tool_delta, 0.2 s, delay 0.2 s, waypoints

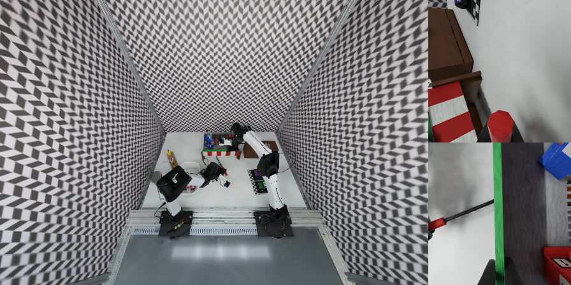R 100 758 541, -46 89 0, -1 0 100, 7. L 72 843 408, 68 54 49, -44 84 -32, 14. Camera 896, -1 77 63, 100 1 0

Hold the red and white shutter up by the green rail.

R500500500500500500493 L468476528501502501486
